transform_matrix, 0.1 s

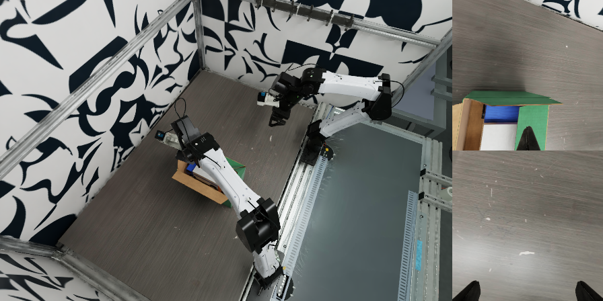R 218 -268 160, 34 6 -94, 18 -98 0, 84. L 446 68 231, 51 -28 -81, 8 -92 37, 0. Camera 127 384 944, 22 -45 -87, -90 -44 0
right matrix: 0.923 0.181 0.339 0.218 0.171 -0.984 0.060 -0.268 0.344 0.003 -0.939 0.160; gripper: 0.084
left matrix: 0.855 0.081 0.512 0.446 0.257 -0.924 -0.284 0.068 0.450 0.374 -0.811 0.231; gripper: 0.000

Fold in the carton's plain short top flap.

right matrix: 0.923 0.182 0.338 0.217 0.173 -0.983 0.058 -0.268 0.343 0.004 -0.939 0.160
left matrix: 0.868 -0.056 0.494 0.484 0.197 -0.874 -0.445 0.068 0.456 0.483 -0.747 0.239
